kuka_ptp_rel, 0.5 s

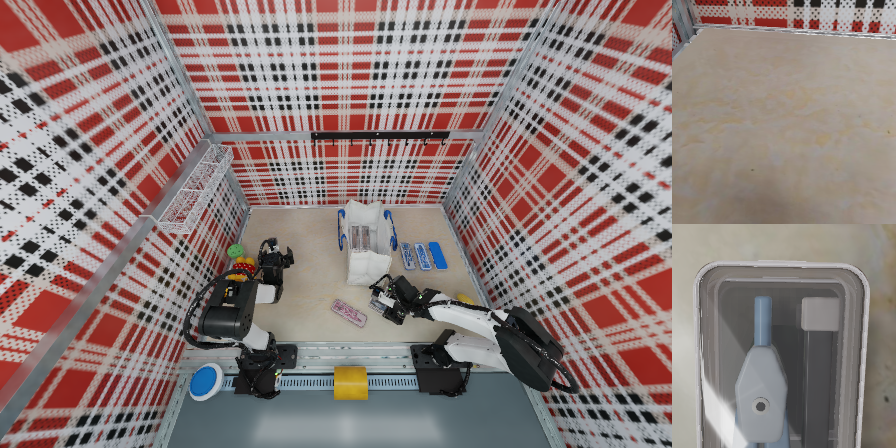R joints 40 69 24 -25 -7 -16, 158 -142 18, 18 31 -93, 85 -53 -2, 49. L joints -4 90 21 49 -15 -2, 388 321 108, 93 19 -32, 19 -98 -3, 91. Camera -122 58 895, 64 0 -77, 0 -100 -1

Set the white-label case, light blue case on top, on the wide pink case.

R: PTP_REL {A1 -0.08, A2 -4.07, A3 5.39, A4 -9.27, A5 -0.04, A6 -0.06}
R: GRIP(39.4)
